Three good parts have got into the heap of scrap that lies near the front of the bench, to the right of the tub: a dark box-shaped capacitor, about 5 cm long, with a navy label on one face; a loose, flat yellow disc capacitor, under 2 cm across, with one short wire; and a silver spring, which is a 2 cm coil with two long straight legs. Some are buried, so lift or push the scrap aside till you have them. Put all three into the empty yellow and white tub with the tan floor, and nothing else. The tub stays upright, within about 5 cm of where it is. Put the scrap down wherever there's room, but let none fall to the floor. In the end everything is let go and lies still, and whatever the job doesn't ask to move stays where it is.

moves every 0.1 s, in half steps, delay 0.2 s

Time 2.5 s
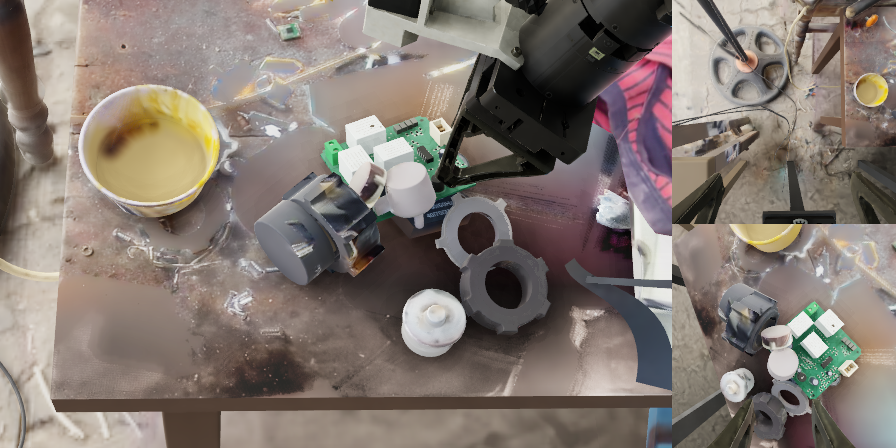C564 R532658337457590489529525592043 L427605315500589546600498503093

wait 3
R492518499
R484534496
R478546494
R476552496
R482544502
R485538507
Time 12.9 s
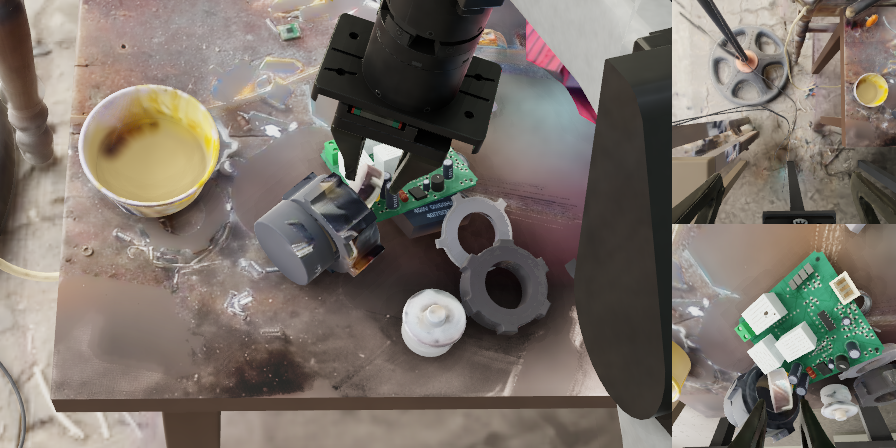C564 R521666337488598483596507473026 L427605315500589546600498503093

R502510498
R502510496
R502510498498502496494
R502508498498500498494
R502506498498500498488
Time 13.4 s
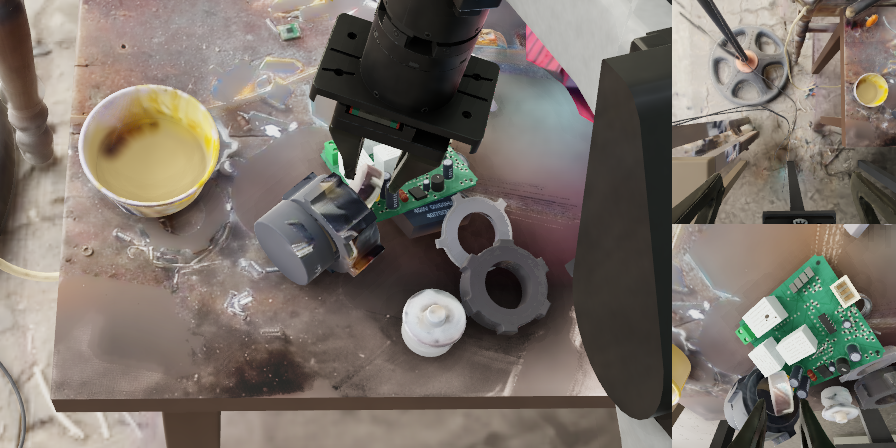C564 R521666337489598484596506472024 L427605315500589546600498503093

R502502500500500500489
R500500500500500500491
R500500500500500500492
R500500500500500500495
R500500500500500500495
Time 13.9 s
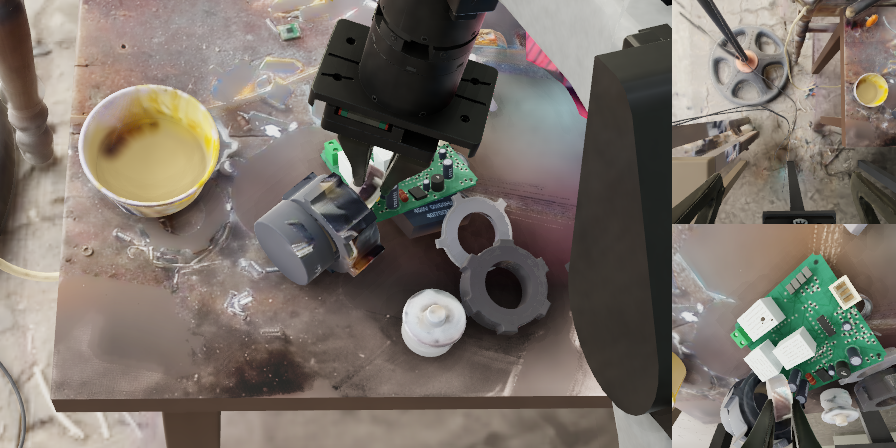C564 R521667337490598483596505472014 L427605315500589546600498503093

R500500500500500500504
R500500500
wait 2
R502482502
R505464507
R513436537515494489500
R519414570530488479500
R502430605541470472500
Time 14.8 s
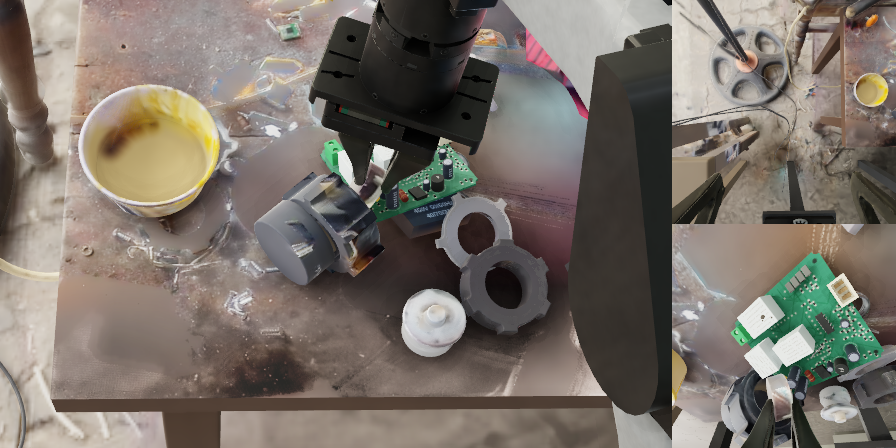C564 R521665338491598484596504472014 L427605315500589546600498503093

R482460621543454466500
R468510601529444467500
R469540575517442469500
R484550545508452477500
R493546529504462484500
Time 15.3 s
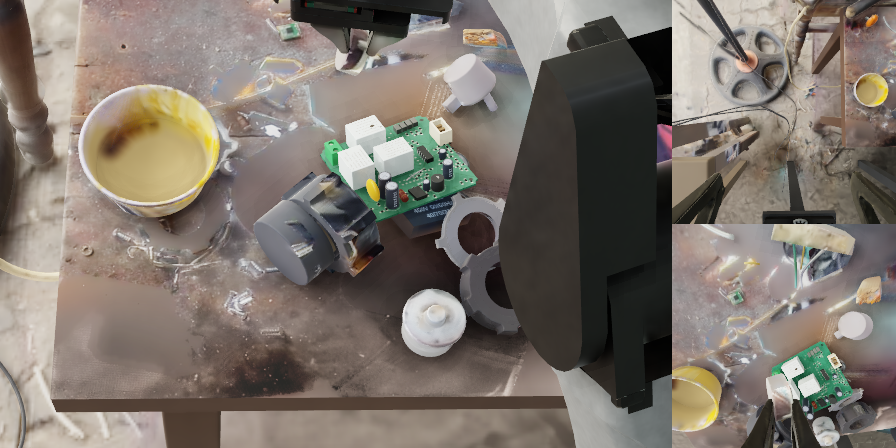C564 R517658357506600506600494493014 L427605315500589546600498503093

R498540522505476492500
R500544516504484496500
R499544512504490498500
R497534514504494500500
R496522518506496501500
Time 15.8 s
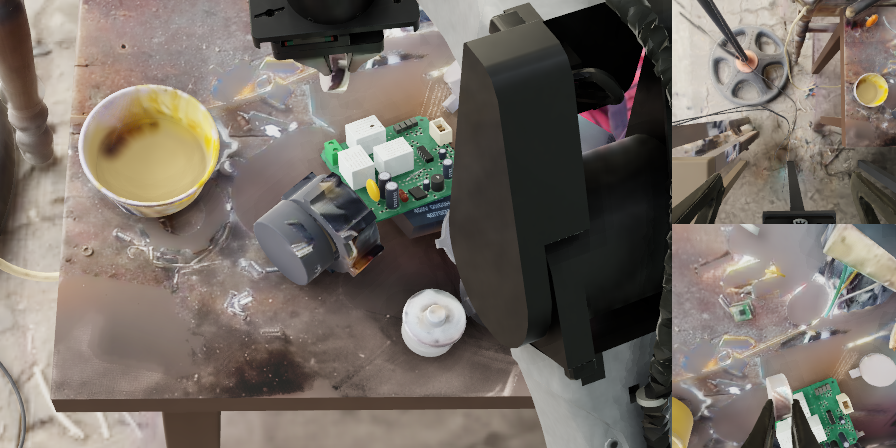C564 R516669359513599507598486510014 L427605315500589546600498503093

R496518516506496501500
R497512512506496501500
R499508508
R499506506
R499508506
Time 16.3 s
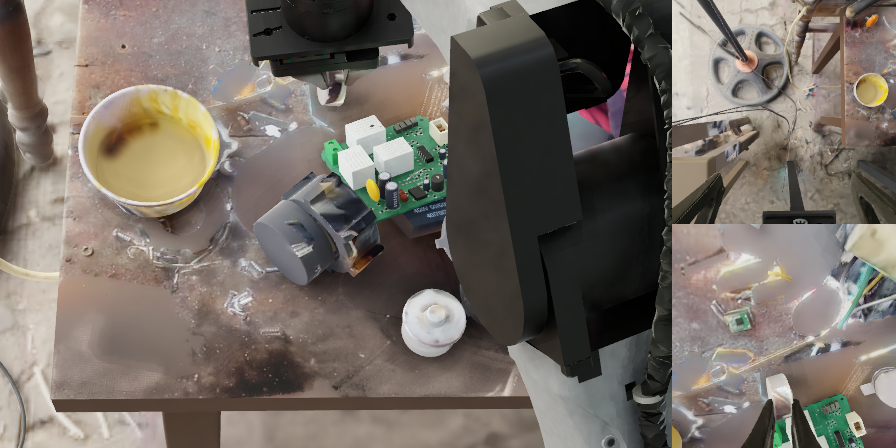C564 R515673360513599508598486511014 L427605315500589546600498503093

R499506506502496500514
R499506506502496500514
R499504506500498500510
R499498506
R500496504
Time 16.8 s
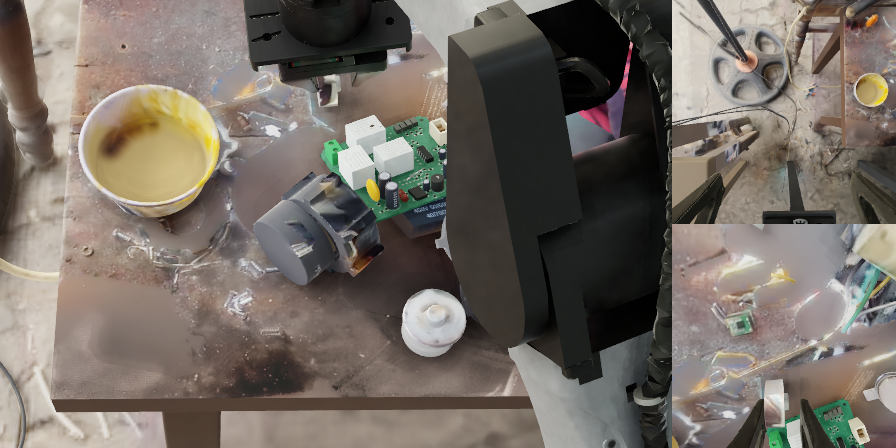C564 R515674360513599509598486512026 L427605315500589546600498503093

R499492506
R499488506
R500490504
R500496498
R501500494
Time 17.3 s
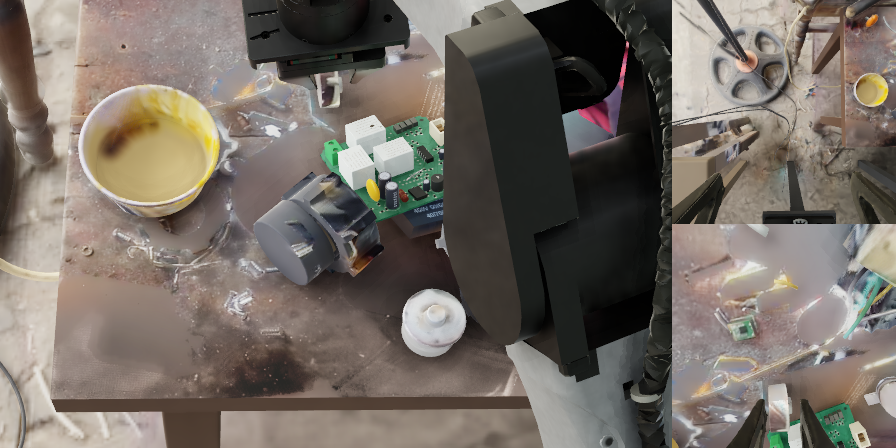C564 R515674361513599510598486513026 L427605315500589546600498503093

R502502496
hold
hold
hold
R498490500
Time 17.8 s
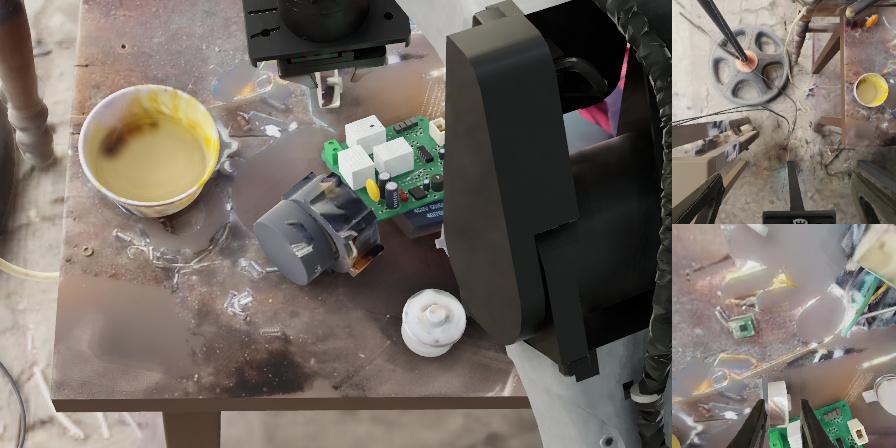C564 R515674361513599510598486513026 L427605315500589546600498503093

R496478500
R499456468486500501500
R502440436472500499500
R515442409456490500500
R526448394445480503500
R531470407449470505500
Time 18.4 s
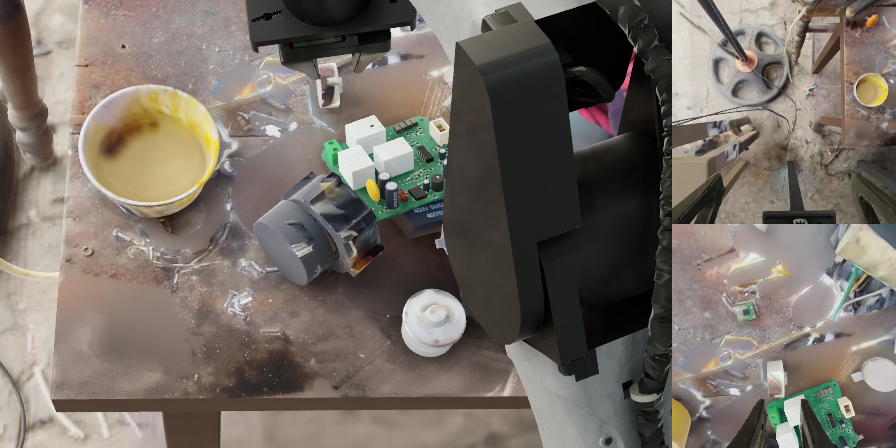C564 R515667358513599504598486514026 L427605315500589546600498503093

R531486427457464510500
R528494456471466513500
R525500474481468514500
R516502483487474511527
R507500491493480509527
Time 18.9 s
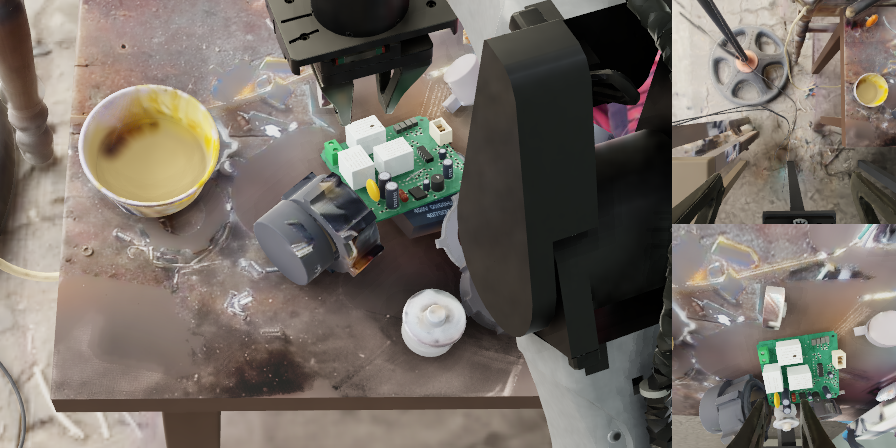C564 R520664347512598484594494532026 L427605315500589546600498503093

R501496494497486508515
R499496494497492508500
R501496494497496506500
R501496492
R501496492
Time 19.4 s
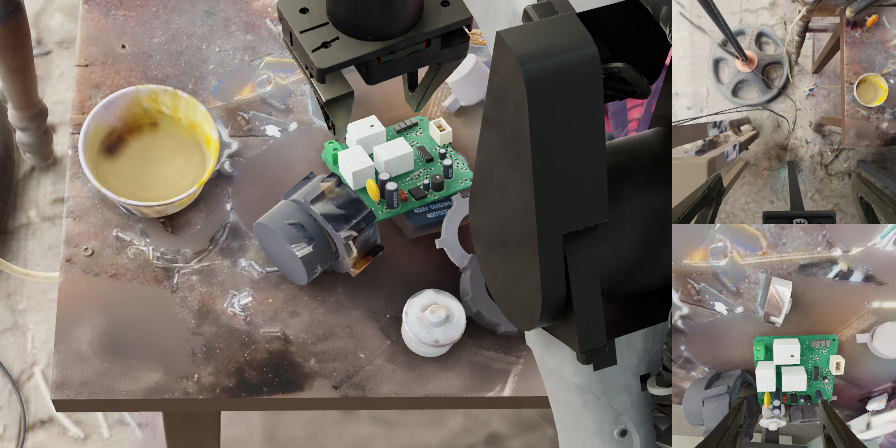C564 R521665347511598482591498542053 L427605315500589546600498503093

R501496492
R501494494
R500492498
R498490500
R498490500
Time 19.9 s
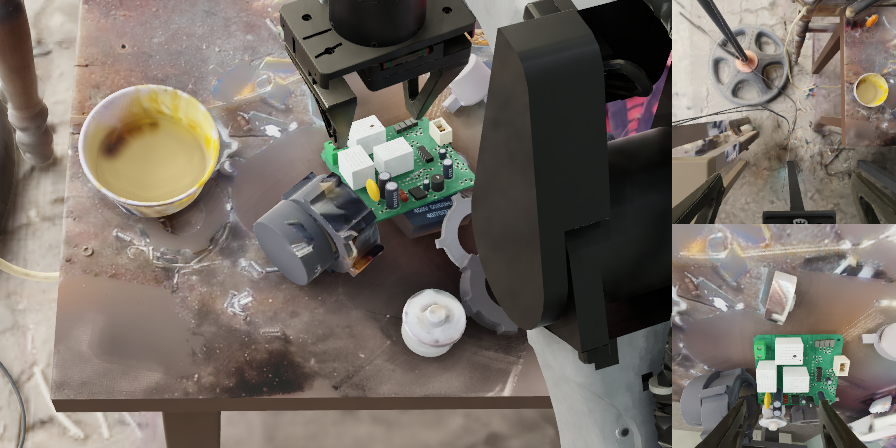C564 R521665346510597480590500543053 L427605315500589546600498503093

R500488502
R500490502
R500492502
hold
hold
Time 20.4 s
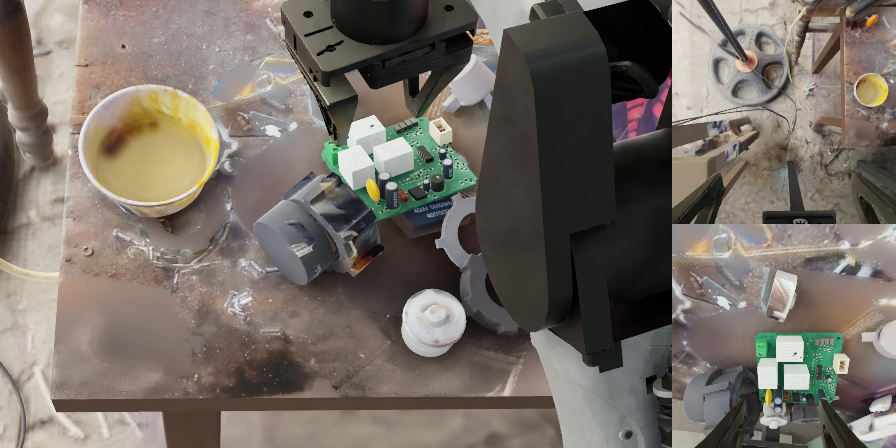C564 R521664346509598480590500543053 L427605315500589546600498503093

hold
R502516500
R504532498
R504542496
R504544496
R502536502
R502530504
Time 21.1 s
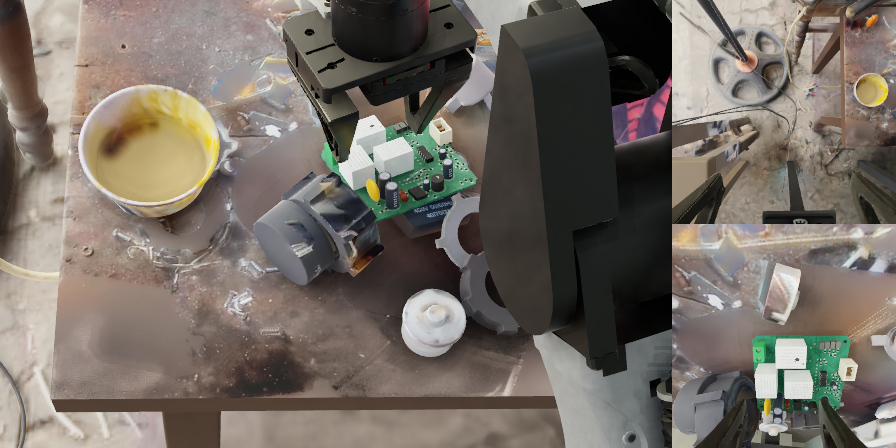C564 R522668344509597479590501543053 L427605315500589546600498503093

R499518508
R499510508
R499504506
R502502502
R502502500
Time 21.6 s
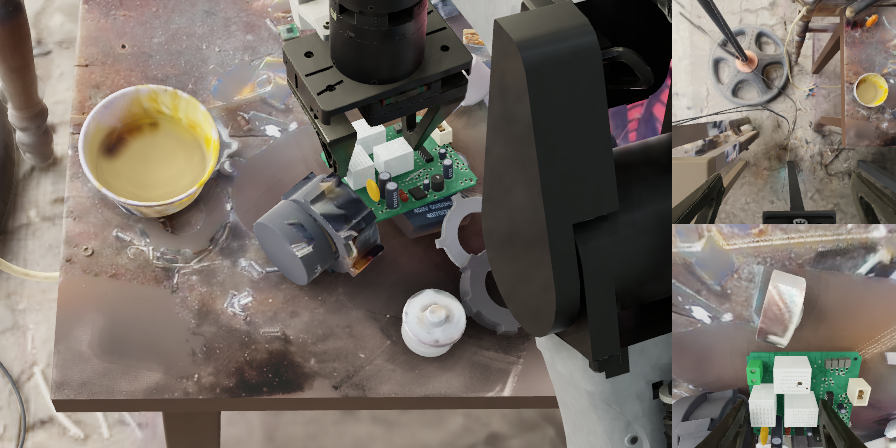C564 R522673344509598480590500543053 L427605315500589546600498503093

hold
hold
hold
hold
hold
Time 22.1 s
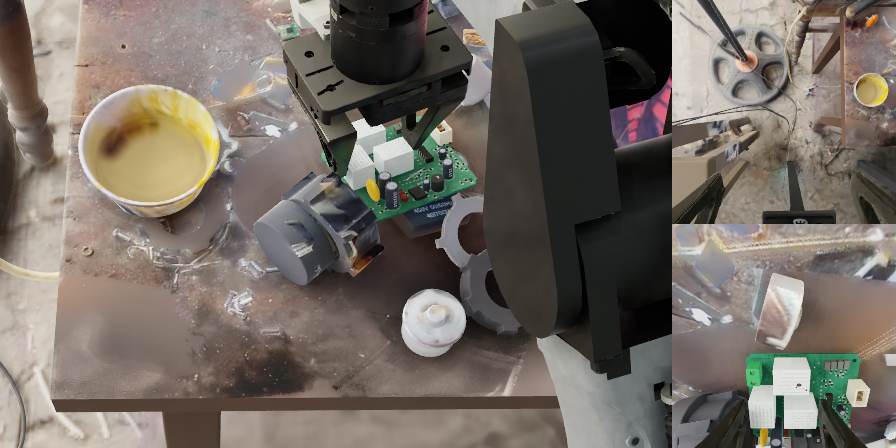C564 R522673345509598480590500543053 L427605315500589546600498503093

hold
R500500500498500498493
R500500500498500500493
R500500500498500500486
R500500500498500500486
R500500500498500500486
R500500500498500500493
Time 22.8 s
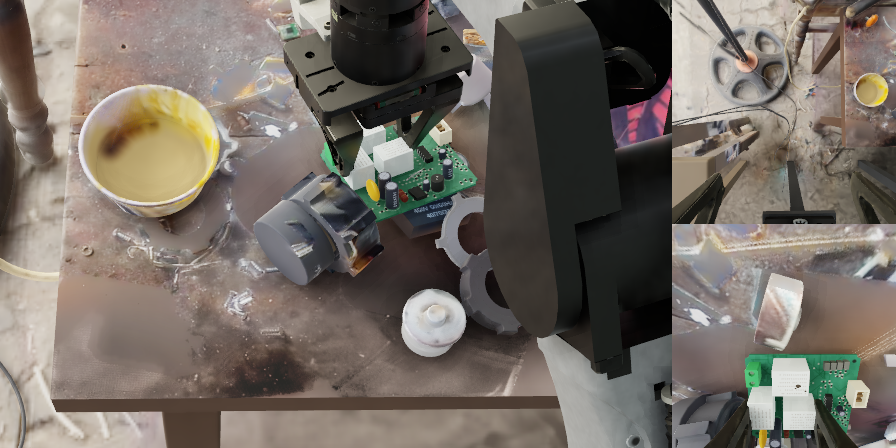C564 R522673345509598480590500543045 L427605315500589546600498503093

R500500500498500500493
R500504500498500498493
R500506498
R500508498
R500508498
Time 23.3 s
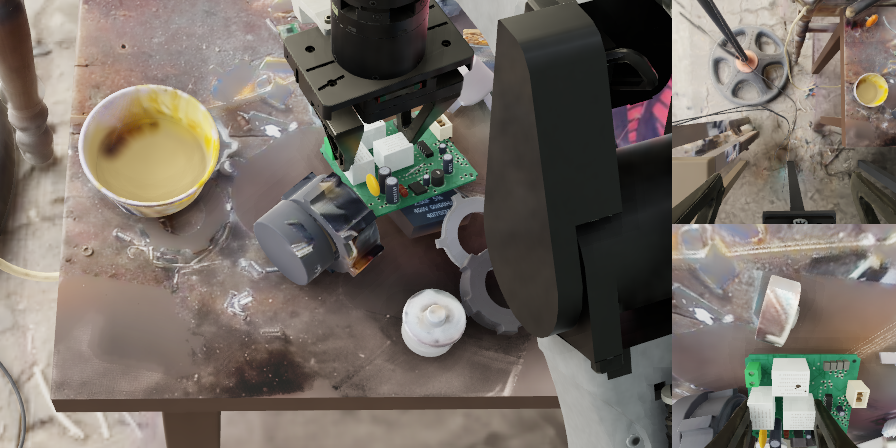C564 R522672345509598481590500543045 L427605315500589546600498503093

R500508498
R500508498
R498508498
R498504500
hold
hold
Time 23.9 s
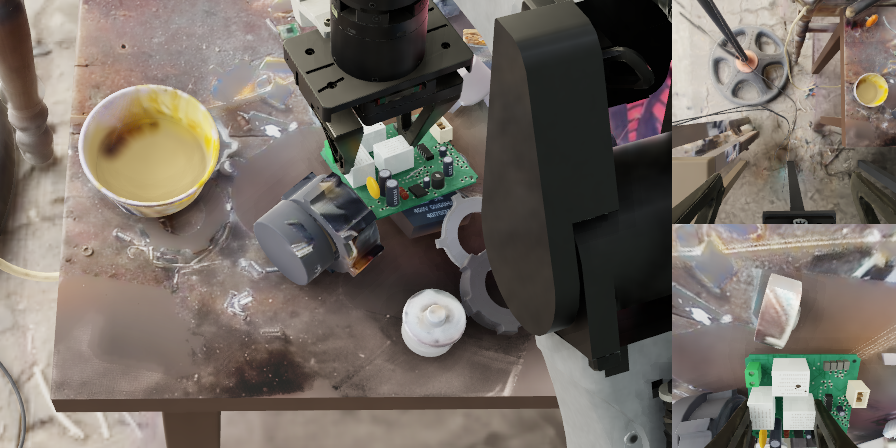C564 R522673345509598480590500543045 L427605315500589546600498503093

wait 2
R497482506504500502490
R497466512506502503490
R491444527515500507490
R486426537523500510490
R485404527527500513490
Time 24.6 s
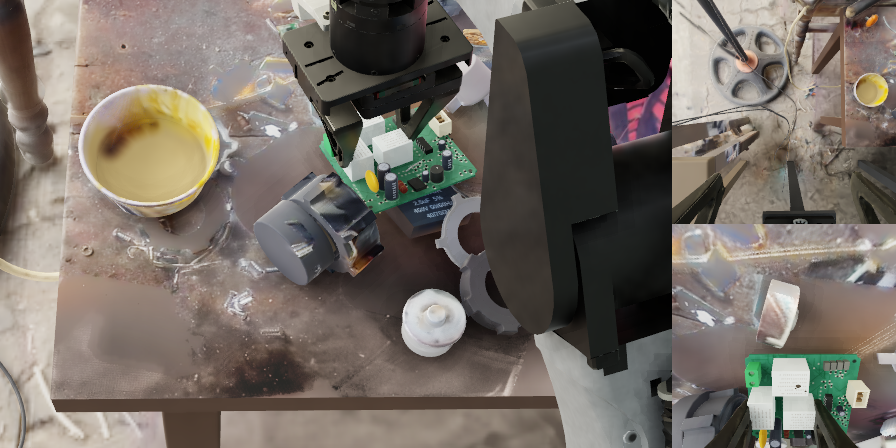C564 R521671346508598482590500543045 L427605315500589546600498503093

R485378515531502513490
R458380478533510513490
R433390449533518513490
R405426425531526513490
R385460419531530513490
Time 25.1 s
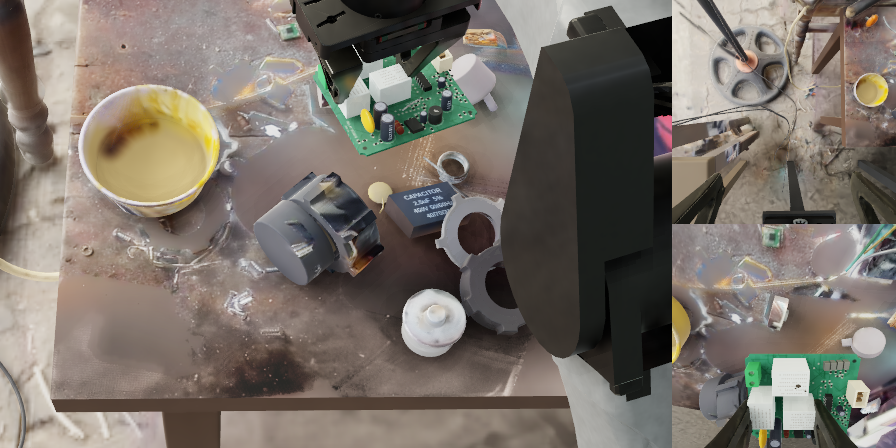C564 R518657349504600495592499540045 L427605315500589546600498503093

R385486425529538511490
R390492431531542513490
R401506438529544513490
R409520439527542513490
R432534457523536512490
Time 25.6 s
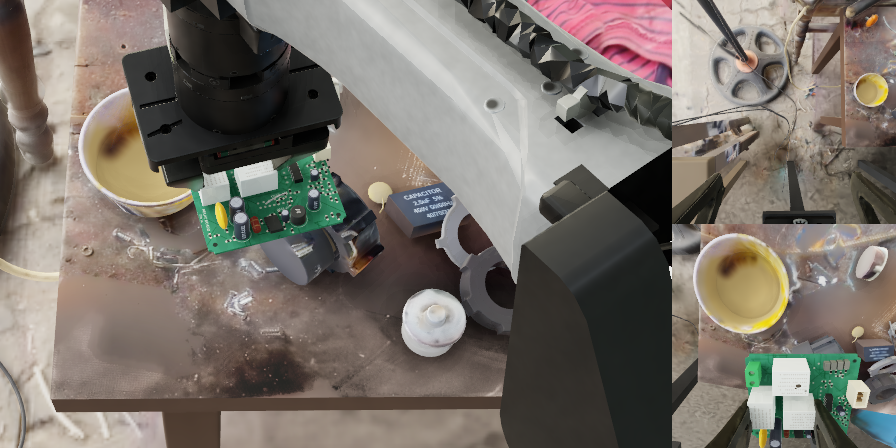C564 R497653328502600505596497529045 L427605315500589546600498503093

R448542475521528510490
R470544499519522512490
R481544514519516512490
R486546523517512510490
R486548523515508509490
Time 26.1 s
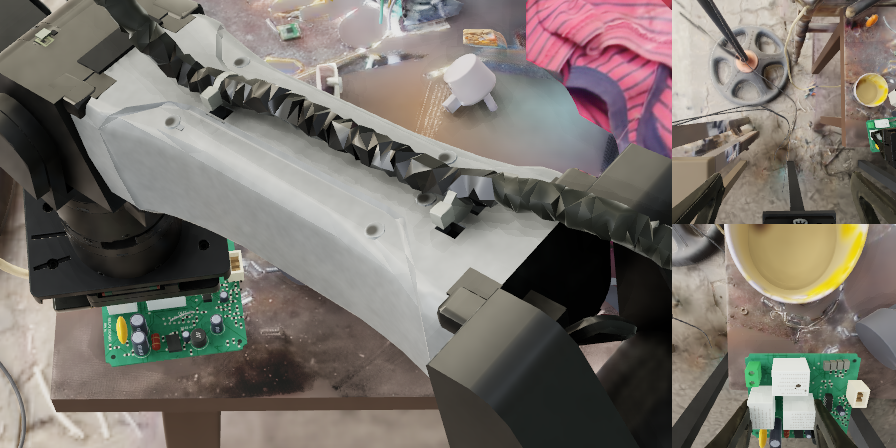C564 R486664316503599510599496516045 L427605315500589546600498503093

R488540523513504507490
R492538519512504505490
R493532515510502505490
R494526516510502505490
R495518514510502503490
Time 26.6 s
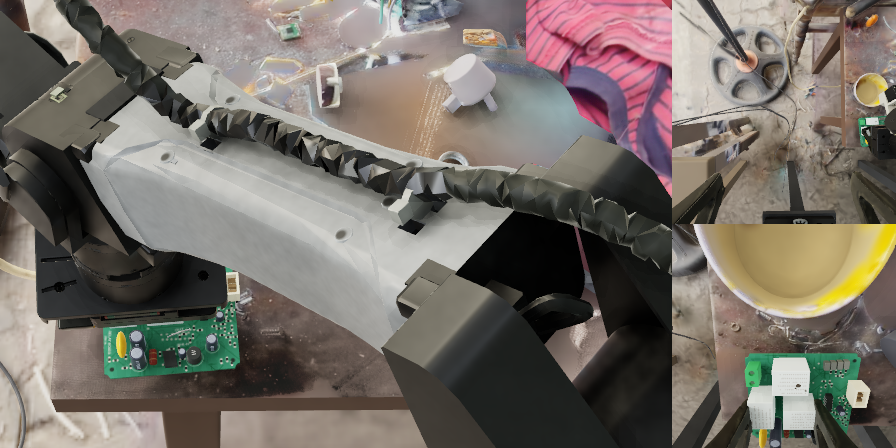C564 R486672317501599513599498512045 L427605315500589546600498503093

R495512514508502503490
R497506512508502503490
R501504512508502503490
R499504510508502503490
R501504508506502501490
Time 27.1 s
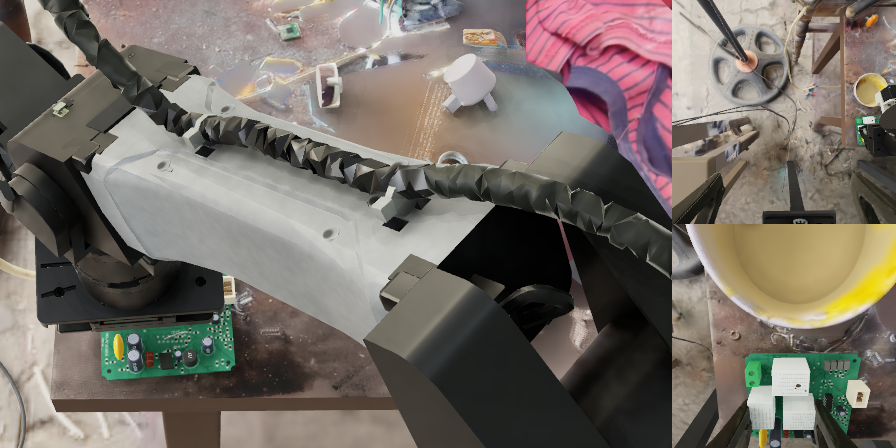C564 R485674318499599514599499512045 L427605315500589546600498503093

R499500508506502501490
R499498508
R500498504504502500514
R500498502502500500513
R500496500500500500510
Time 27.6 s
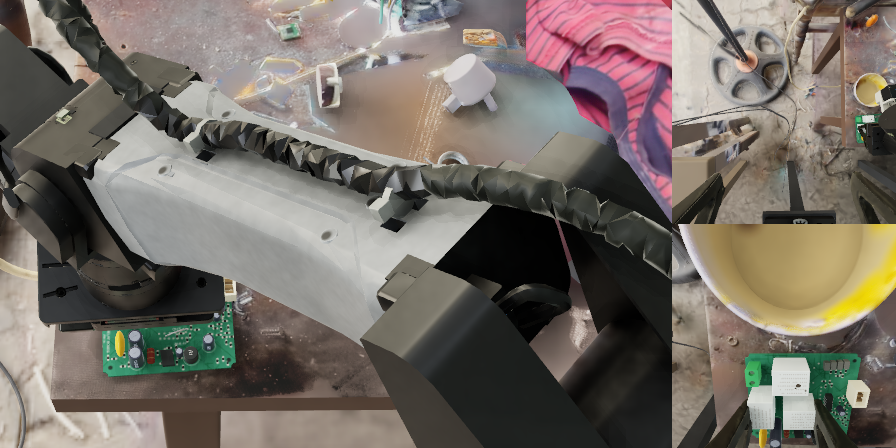C564 R485675319500599516599499511046 L427605315500589546600498503093

hold
hold
hold
R498496500
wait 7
R498496500
R498476502
R498456502
R506418503502502500500
R518388502502504496500
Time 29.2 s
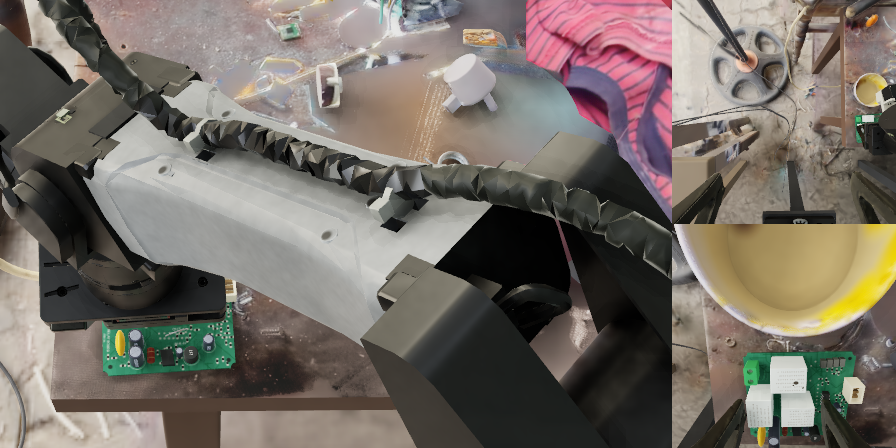C564 R485674319500599516599498511056 L427605315500589546600498503093

R561402518503520494500
R601432532503538492500
R640478544499554488500
R650502550499562488500
R646514546499562488500
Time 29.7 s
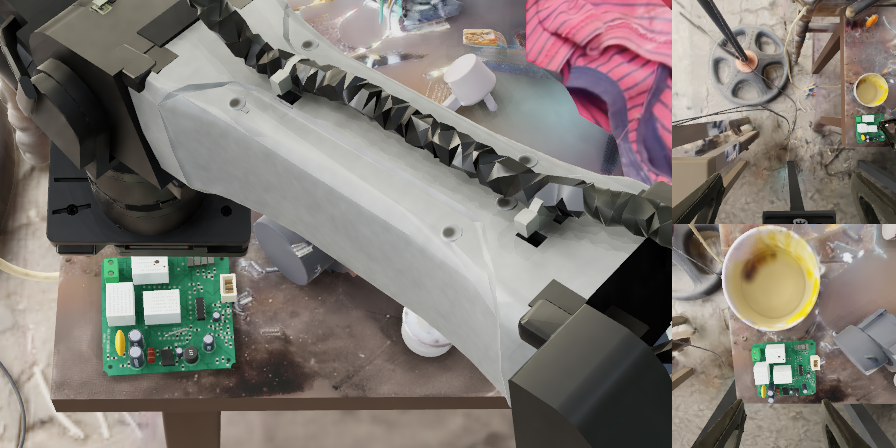C564 R491656324499598520600500501056 L427605315500589546600498503093

R638512545501560490500
R632506551505560494493
R630504553506562497493
R612520551506554499486
R592536551508544501486
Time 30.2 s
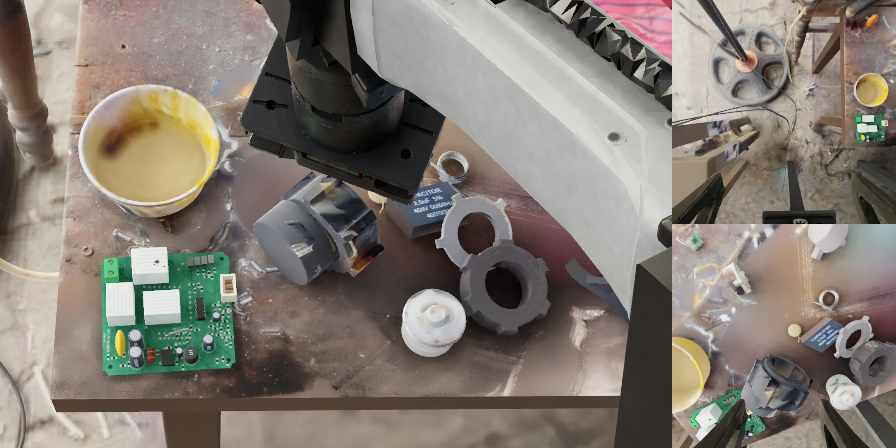C564 R519657336511598517592497460052 L427605315500589546600498503093

R555550537506528501486
R532562525502516498493
R513556511498506496500
R507544507496504496500
R506530503
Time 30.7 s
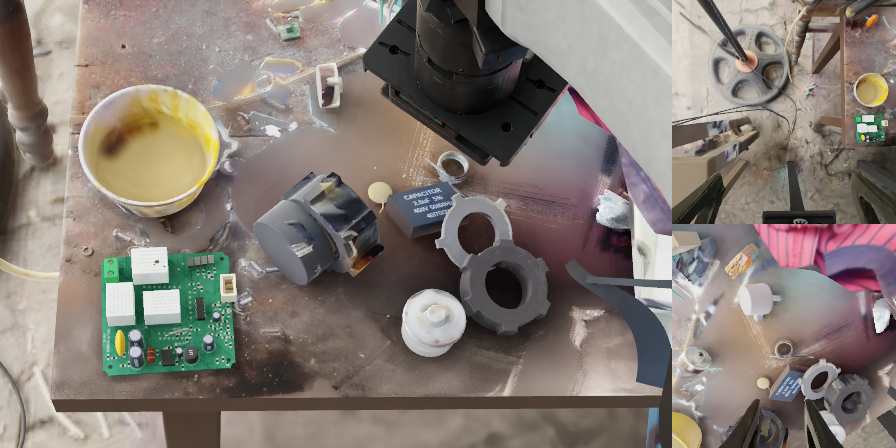C564 R534660343513597518580501440033 L427605315500589546600498503093

R506526501
R504526498
R506526499
R506524499
R506516497
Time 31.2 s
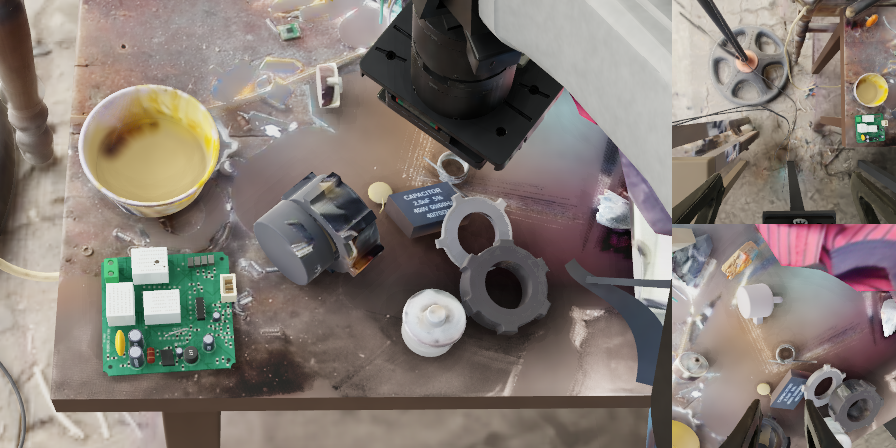C564 R534662344513597518580501439033 L427605315500589546600498503093

R504508498
R502500498
hold
hold
hold
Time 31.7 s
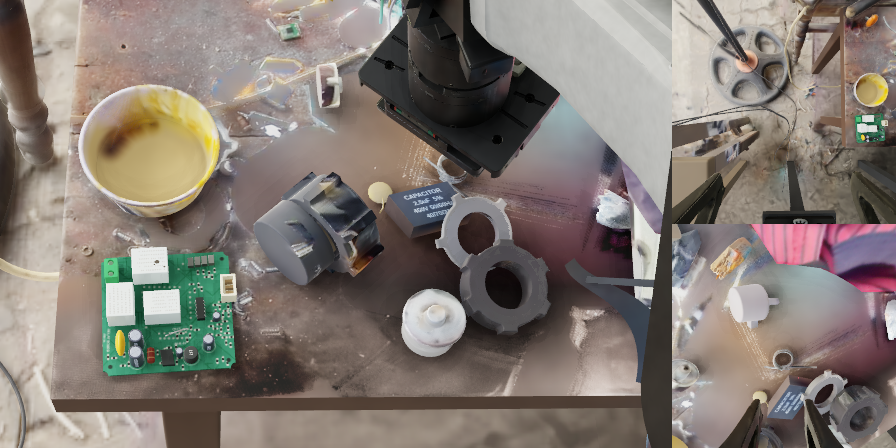C564 R534665344515597517579499439033 L427605315500589546600498503093

R504512504496498504500
R507526509491498507500
R509546515491498507500
R508556519493498507500
R500548520499496508500
R496540516501494508500
R495532512501494506500
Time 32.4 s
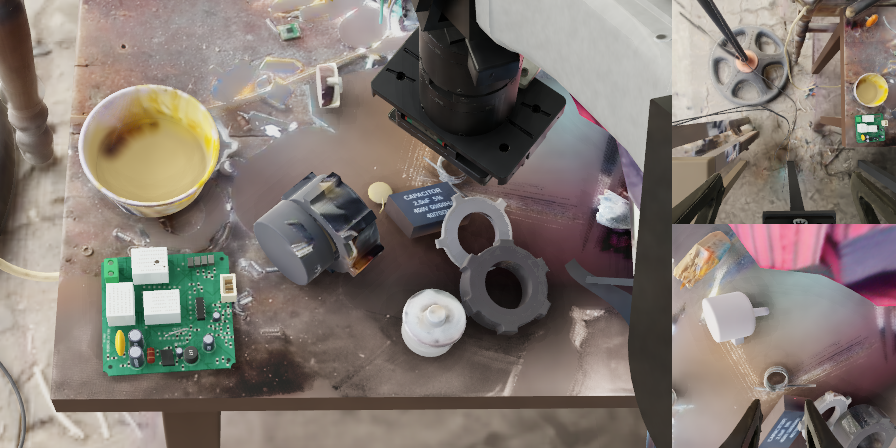C564 R537672345515598513578496438033 L427605315500589546600498503093

R495528512501496506500
R495518510501496506500
R495512506500496504500
R496504504
R496504502
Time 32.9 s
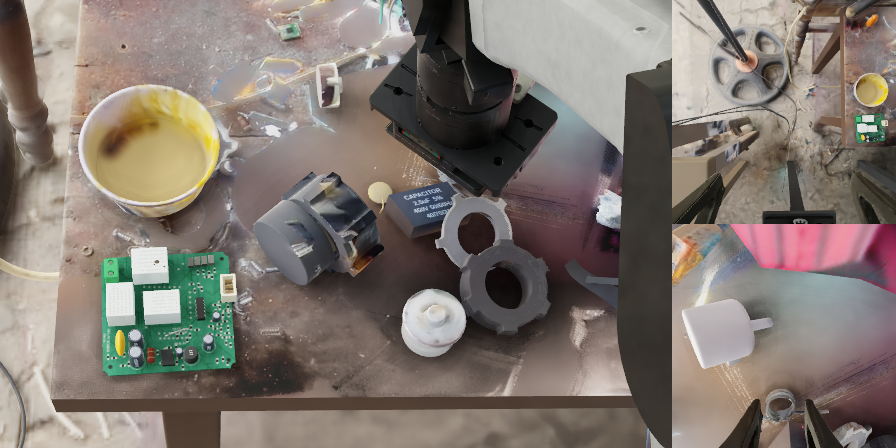C564 R537677347514598514578498438033 L427605315500589546600498503093

R496504502498496504494
R496504502498496504494
R496502502500498504488
R498500502500498504488
R498498504502498502488
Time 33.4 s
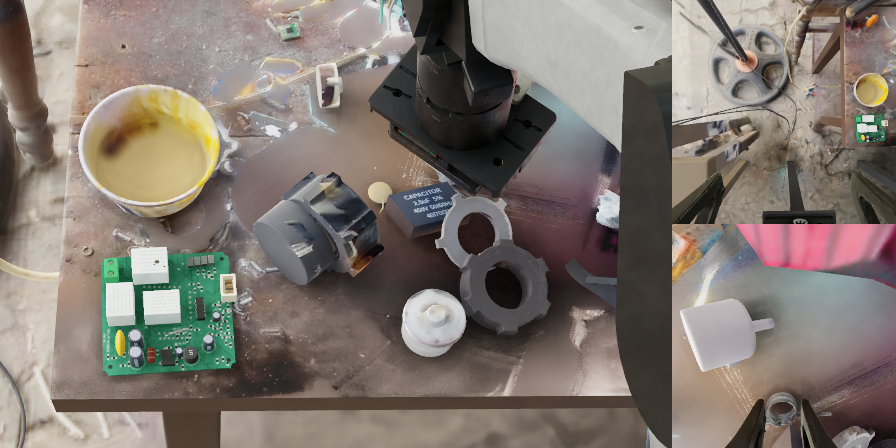C564 R537678347513598513579498439025 L427605315500589546600498503093

R498498504502500502489
R498498502502500502494
R498498502500500502494
R500498500500500500494
R500498500500500500504
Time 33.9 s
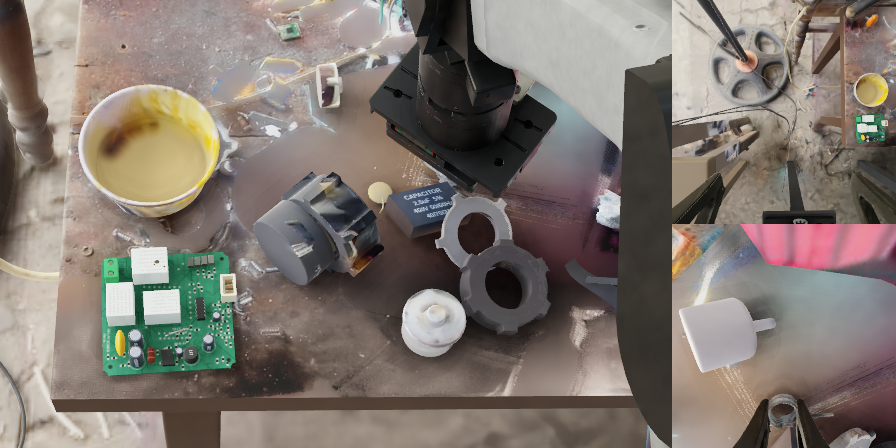C564 R537678347512598513580498439021 L427605315500589546600498503093

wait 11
R493490507
R489482511
R487462513
R491450507500502500500
R476438500498492502500
R456424498500484504500
R414438492500458504500
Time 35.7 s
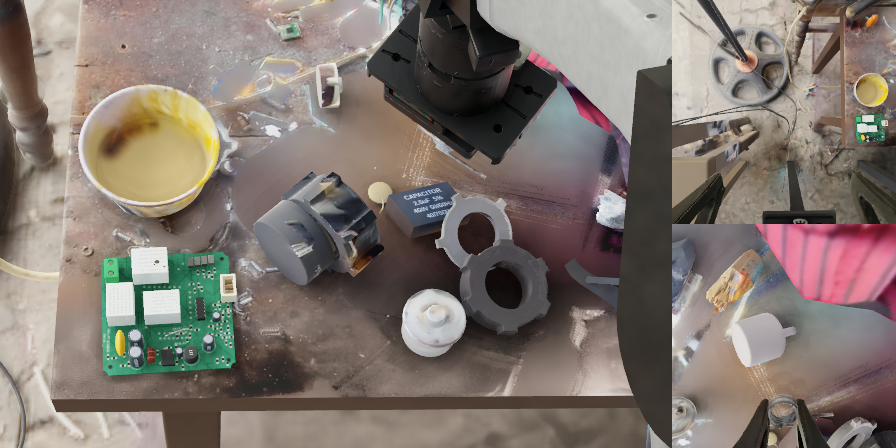C564 R535672351510598516580502440021 L427605315500589546600498503093

R379458484500436502500
R358480474498420500500
R354490474496414498500
R357500478496414496500
R361508481497414494500
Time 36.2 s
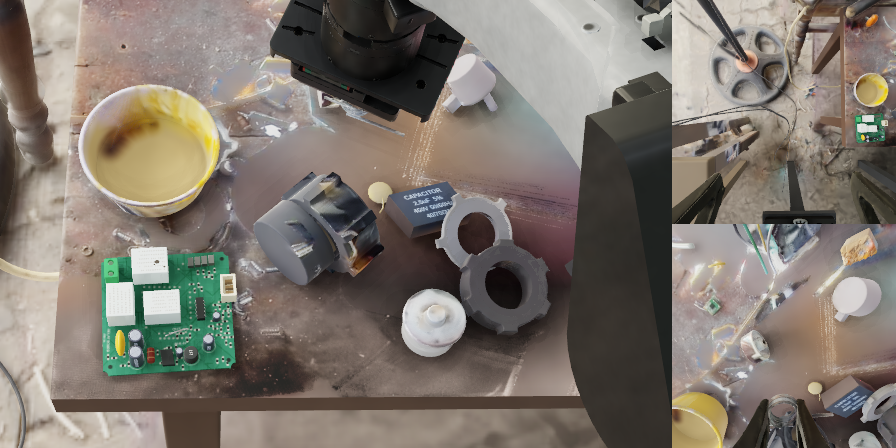C564 R515663351501598520594505467021 L427605315500589546600498503093

R372512478495416491500
R380510478495416489500
R411520483497432488500
R439532484497446488500
R473552485495466489500
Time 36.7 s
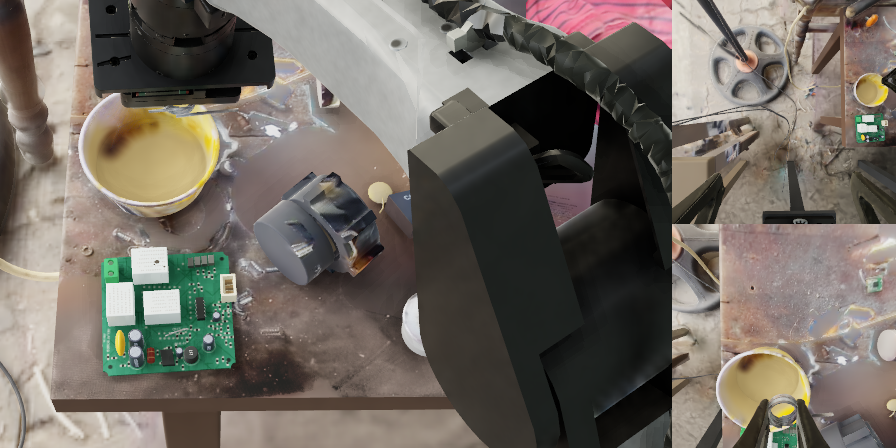C564 R487663349492598519598504519021 L427605315500589546600498503093

R491564489497480492500
R499558494497490494500
R499552494498494496500
R496544498
R498542496
